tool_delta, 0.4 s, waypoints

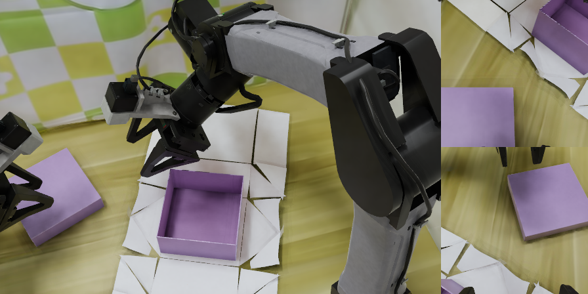R -111 593 405, -69 67 -28, -38 0 93, 60. L -253 616 353, 65 67 36, 56 -11 -82, 38. Camera 726, 0 82 57, 100 0 0

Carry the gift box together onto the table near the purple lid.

R461456461487493517501 L510517522501492483484
